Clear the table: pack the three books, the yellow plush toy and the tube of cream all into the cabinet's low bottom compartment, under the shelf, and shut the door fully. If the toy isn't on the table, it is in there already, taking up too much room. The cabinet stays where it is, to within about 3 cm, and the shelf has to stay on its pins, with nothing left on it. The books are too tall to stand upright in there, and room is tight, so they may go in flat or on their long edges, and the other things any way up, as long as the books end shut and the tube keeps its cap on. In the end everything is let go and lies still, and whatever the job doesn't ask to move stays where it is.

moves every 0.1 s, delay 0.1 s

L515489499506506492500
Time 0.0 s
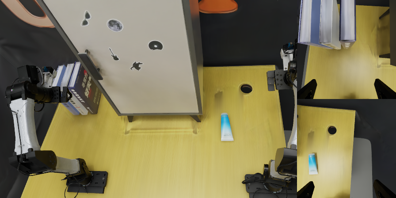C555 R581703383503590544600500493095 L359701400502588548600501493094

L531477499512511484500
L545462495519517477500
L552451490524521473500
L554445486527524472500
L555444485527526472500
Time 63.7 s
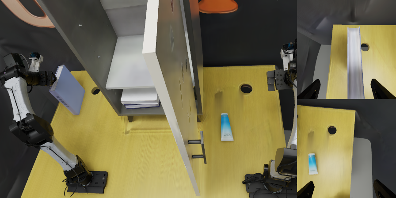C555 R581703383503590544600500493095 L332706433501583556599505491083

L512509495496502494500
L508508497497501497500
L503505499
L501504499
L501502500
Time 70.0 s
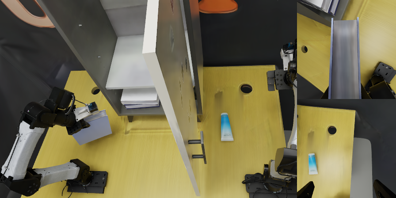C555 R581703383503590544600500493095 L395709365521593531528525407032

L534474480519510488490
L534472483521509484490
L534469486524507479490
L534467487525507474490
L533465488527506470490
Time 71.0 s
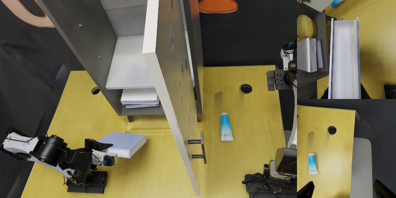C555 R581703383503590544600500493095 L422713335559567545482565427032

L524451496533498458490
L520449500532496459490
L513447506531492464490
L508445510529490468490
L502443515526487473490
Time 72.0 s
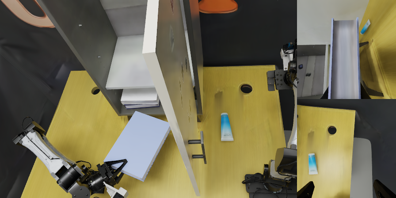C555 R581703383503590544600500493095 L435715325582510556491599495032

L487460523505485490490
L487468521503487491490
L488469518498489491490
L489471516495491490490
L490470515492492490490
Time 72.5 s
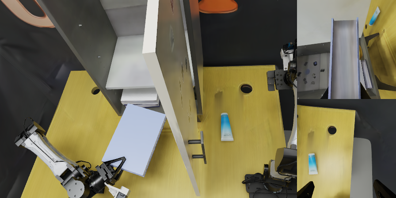C555 R581703383503590544600500493095 L434713327578502562490599508032

L491472514492493489490
L492473513492494490490
L492473512491495490490
L492477511492495491490
L495480507493497492490
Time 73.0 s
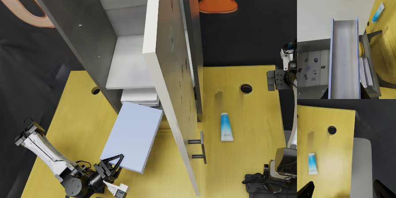C555 R581703383503590544600500493095 L432709330575501566495600505032

L499488503496499495490
L502495499
L503499496
L503500495501503501490
L503500496501503501490
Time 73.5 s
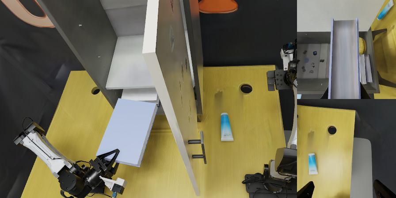C555 R581703383503590544600500493095 L430706332573499569500600500032

L503501496
L503501496
L502501497
L502501497
L501501498
hold
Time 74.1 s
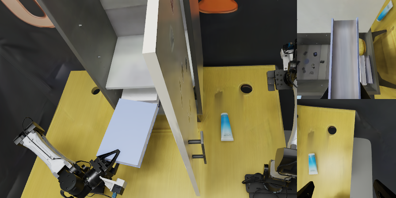C555 R581703383503590544600500493095 L431706331574499567500600501032

hold
hold
hold
R491512504497502501500 L506500508499501498490
R483524507495505501500 L512499516497502496490
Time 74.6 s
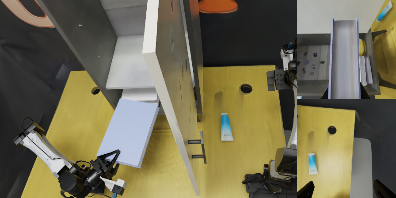C555 R581704383503590544600500492095 L431706331574499567500600501032

R467540510491504502500 L515499530497501494490
R459549511489504502500 L513499540497499492490
R453553512488504502483 L511498545498499490490
R451557513488505503483 L510496545499500489490
R450559512488506502483 L509491543500501488490
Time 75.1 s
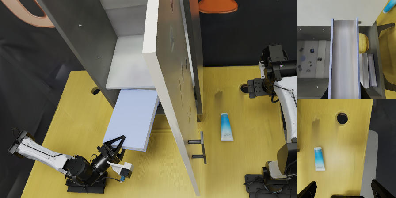C555 R562723384498596527600503496079 L435707349568499573501600501032

R449559511489506501492 L508485542501503486490
R450557509491506500500 L507482541502503484490
R452555507492505500500 L506480542503504483490
R458550504493505500500 L504478541505504483490
R462545503494505499500 L502474540506504482490
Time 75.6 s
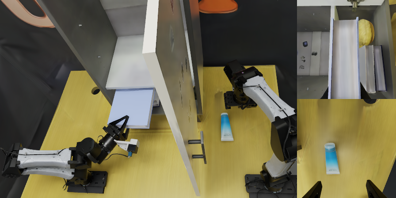C555 R540746385498599510600502496071 L436710372562499578500600501032

R471538499494503498500 L502477537506505483490
R477532495494501497500 L504481534507505485490
R489521495495501497500 L504487529506504486490
R496512496497501498500 L504489525506503487490
R501506497 L501497517505502489490
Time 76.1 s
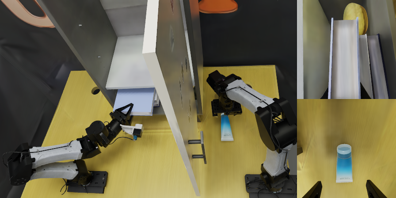C555 R531757385500600504600501496071 L438719389561505579494600498032

R502504497 L497513514501499495490
R502504496 L495511507501499496533
R502505495498501498500 L493508503500498497533
R502504496 L492507501500498497528
R502504496 L492511500
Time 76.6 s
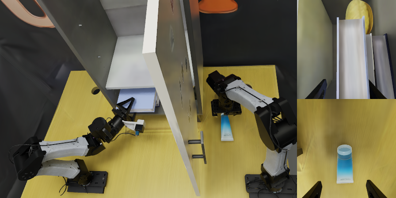C555 R532757384500600504600501495071 L439718392562499579500600502063

R501502498 L492515500497499501500
R501501498 L492518500497499501500
R501501498 L493517500496499502500
L496514499497500501500
L499508500
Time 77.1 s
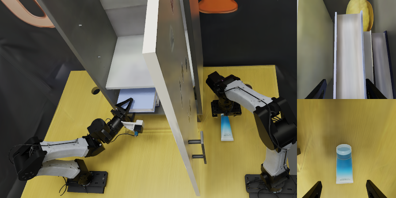C555 R532758384501600504600499495071 L437721392561499579499600501063

L499506500
L500503500
L501502499
hold
hold
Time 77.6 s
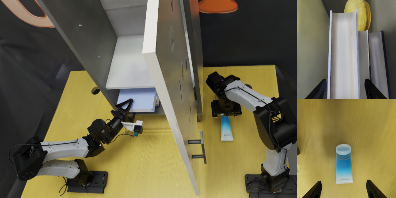C555 R532758384501600504600499495071 L437722392561500579500600500063

R498512505502499501500 L493505493498492503500
R495525510504499502500 L485509487497484504500
R495532509504498502500 L483509475496480506500
R495531510504498502500 L482506470497478506500
R494525511505498502495 L486492479496481507500
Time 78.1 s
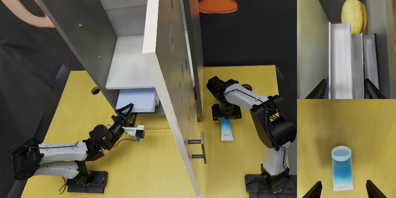C555 R532767383502600501600498495071 L437723383555504584497600497063

R494521512505499502495 L489480489496483507500
R497520507503499502494 L497468507497489502500
R499518503501499501500 L505467516498495499500
R499512503 L507481526499499500500
R498505505 L508488534500500500500
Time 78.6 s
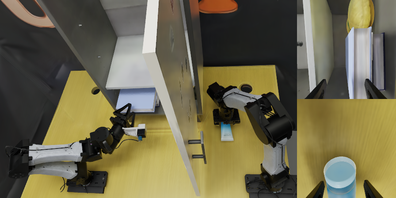C555 R532775382502600501600498495063 L438714384546507589498600494063

R498500507 L504494540500498501500
R498499506 L500497543500496502500
R498499505502499501460 L499496530501497501500
R499499504502499501460 L500494516
R499499504501499501460 L501493505
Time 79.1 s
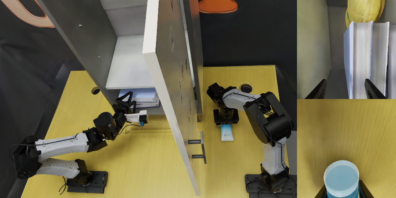C555 R532776383502600502600498495040 L438715397543509590497600492063

R499499503501499501461 L500492504
R499499503501499501461 L500492504
R499499502501499501461 L500492503
R499499502 L500493503
L500493503
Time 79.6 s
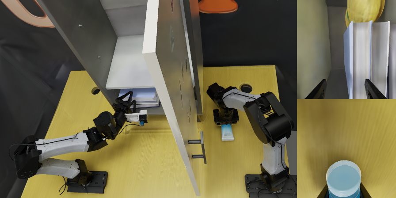C555 R532776383501600503600499497040 L438715397543509590496600492063

L500493502
L499494501
L499494501
L500495500
L500495500
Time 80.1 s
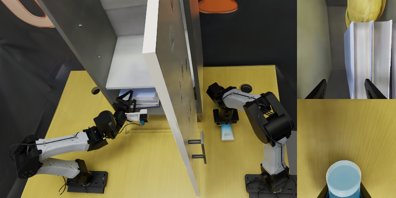C555 R532776384501600503600499497040 L438714398543509590495600492063

L500496500
L500497500
L499498500
L499498500
hold
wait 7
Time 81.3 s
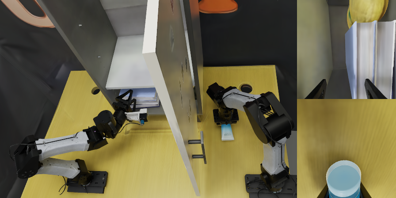C555 R532776384501600503600499497040 L438713398543508590496600493063

hold
L500502499
L500503499
L500504499
L500504499
R504483492497497498490 L498504483499500503500
R507466484495494497490 L496504466498501504500
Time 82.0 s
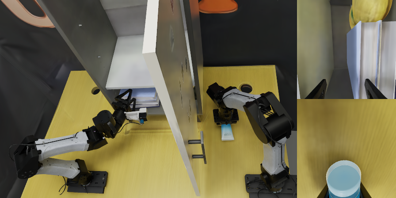C555 R532776384501600503600499497040 L437712398542506591498600494063

R509457478497484498490 L507506448499514503500
R511455473499476499490 L517514438499525503500
R515465464499467498490 L523525438500534504500
R517477457498461497490 L529529435501540505500
R518486451497456495490 L531529432502545504500
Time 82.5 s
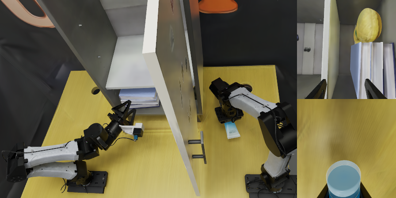C555 R535759377499600507597499523040 L441710377564501577502600496063

R516489451498453495490 L532525428503548502500
R512489454499452495490 L530524425503550501500
R511490456499452495490 L527523422504551501500
R509491458500453494490 L523522419504551501500
R508493458500453493490 L519521417504551501500
